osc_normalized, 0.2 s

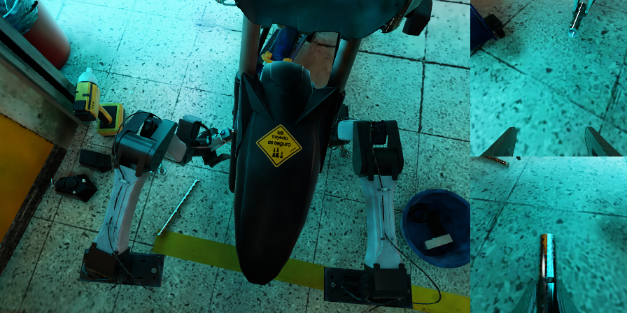R 430 -140 60, -4 80 -60, 100 3 -3, 21. L 404 87 81, 27 -68 -68, -93 -38 2, 70. Camera 57 -8 1165, 28 5 -96, 7 -100 -3

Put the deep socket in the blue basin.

[-0.071, -0.133, 0.026, -0.019, 0.008, -0.165, 1.00, 0.000, 0.000, 0.000, 0.000, 0.000, 0.000, -0.52]
